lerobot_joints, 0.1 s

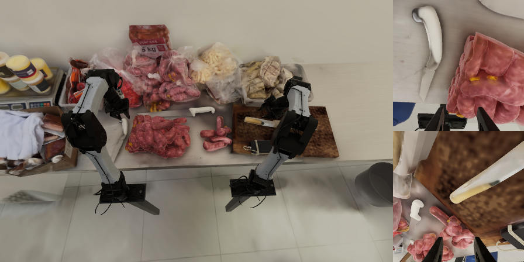R joints -25 99 84 -71 -26 31, 330 -385 147, 24 38 -90, -77 -48 -41, 37. L joints 1 109 102 -89 4 -9, 332 301 157, -11 -7 -99, 16 -99 5, 38. Camera -190 -36 915, 49 -2 -87, -4 -100 -1
{"right_j1.pos": -25.3, "right_j2.pos": 99.4, "right_j3.pos": 83.9, "right_j4.pos": -71.0, "right_j5.pos": -26.2, "right_j6.pos": 30.7, "right_grip.pos": 39, "left_j1.pos": 0.6, "left_j2.pos": 109.2, "left_j3.pos": 102.1, "left_j4.pos": -89.2, "left_j5.pos": 4.0, "left_j6.pos": -8.9, "left_grip.pos": 40}

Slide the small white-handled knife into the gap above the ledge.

{"right_j1.pos": -25.3, "right_j2.pos": 99.4, "right_j3.pos": 83.9, "right_j4.pos": -71.0, "right_j5.pos": -26.3, "right_j6.pos": 30.7, "right_grip.pos": 38, "left_j1.pos": 4.0, "left_j2.pos": 106.8, "left_j3.pos": 89.7, "left_j4.pos": -76.3, "left_j5.pos": 1.6, "left_j6.pos": -1.9, "left_grip.pos": 53}
